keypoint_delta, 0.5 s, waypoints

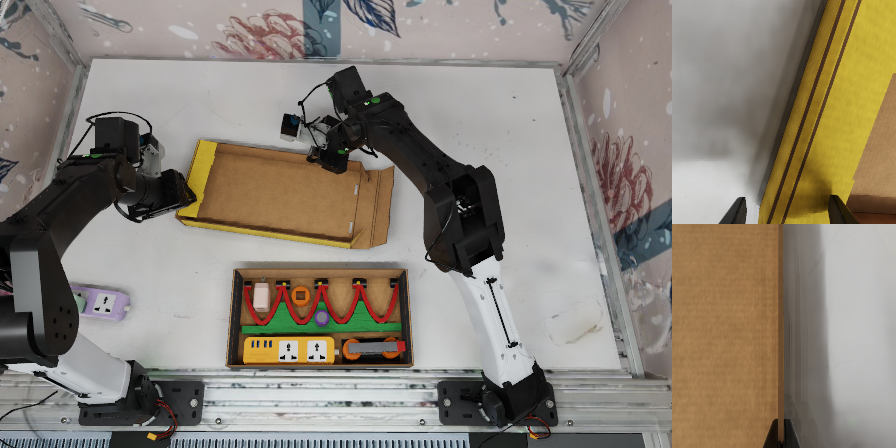R -30 817 486, -56 82 11, 14 -4 99, 2. L -282 798 375, 24 93 28, 94 -30 18, 47. Camera 847, 2 92 38, 100 -2 0

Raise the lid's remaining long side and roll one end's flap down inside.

R496501496498497496496499488 L488512494512491489553483526
